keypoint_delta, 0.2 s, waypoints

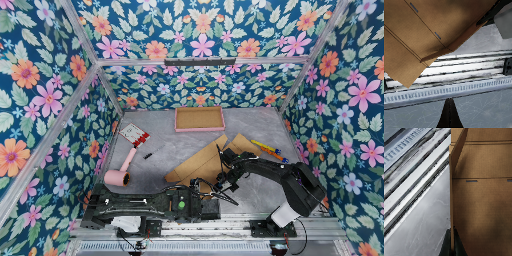R 119 851 252, -52 75 -40, -62 0 79, 4. L 11 732 139, 20 97 16, 98 -19 -5, 0. Camera 910, -1 79 61, 100 2 0

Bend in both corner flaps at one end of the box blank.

R498507504501503506507502499 L501551504501499499502500499
